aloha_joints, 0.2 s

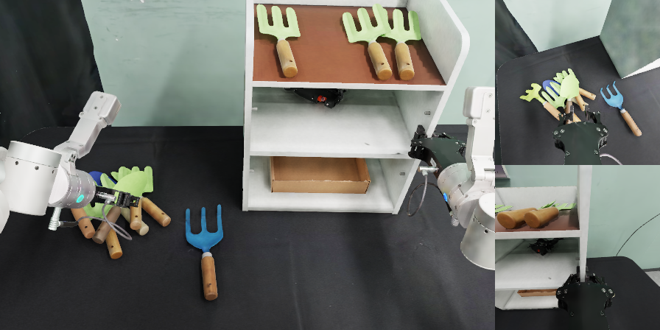R joints 11 13 -27 -111 24 33 -38, 553 -149 216, 98 -5 -21, -5 -100 0, 11. L joints -84 77 100 -92 -83 35 -3, 506 391 110, 56 -19 -80, -31 -95 1, 29. Camera 0 197 719, 69 -5 -72, -4 -100 3
[-1.458, 1.342, 1.753, -1.603, -1.454, 0.604, -0.053, 0.41, 0.195, 0.224, -0.469, -1.940, 0.412, 0.574, -0.657, 0.16]

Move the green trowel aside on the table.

[-1.447, 1.345, 1.767, -1.565, -1.424, 0.590, -0.089, 0.41, 0.195, 0.224, -0.469, -1.940, 0.412, 0.574, -0.657, 0.00]
